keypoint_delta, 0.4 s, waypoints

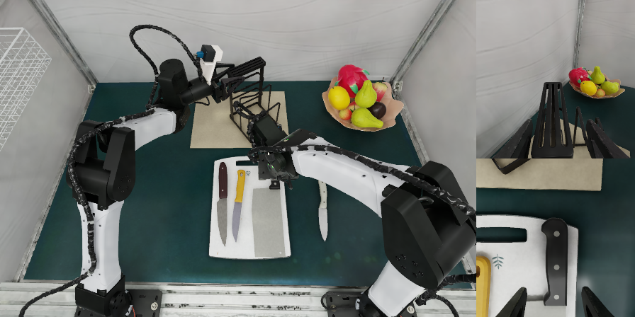R 85 652 332, 1 94 33, 100 -1 0, 54. L -22 502 570, 87 -1 49, 49 2 -87, 54. Camera 712, -3 87 50, 100 3 0

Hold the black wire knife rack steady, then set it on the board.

L498504502496502510497506500
